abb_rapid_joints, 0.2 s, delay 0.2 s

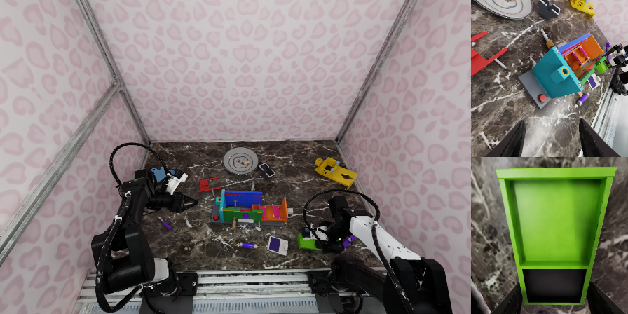R joints -2 61 26 -54 -6 -84, 135 -294 20, 1 9 -100, 99 -14 0, 60. L joints 16 77 54 -64 55 45, 253 233 167, 25 -78 -57, -58 -59 55, 57. Camera -140 64 874, 66 -1 -75, -2 -100 0
T_ROB_R: MoveAbsJ [-2.3,61.0,26.4,-53.8,-5.6,-83.8], vmax, fine, tool0;
T_ROB_R: g_MoveTo 60.3;
T_ROB_L: MoveAbsJ [16.2,77.4,54.0,-63.6,55.3,44.7], vmax, fine, tool0;
T_ROB_L: g_MoveTo 57.5;

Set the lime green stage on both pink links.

T_ROB_R: MoveAbsJ [-2.2,61.0,26.4,-53.7,-5.3,-83.7], vmax, fine, tool0;
T_ROB_R: g_MoveTo 20.6;
T_ROB_L: g_MoveTo 58.8;
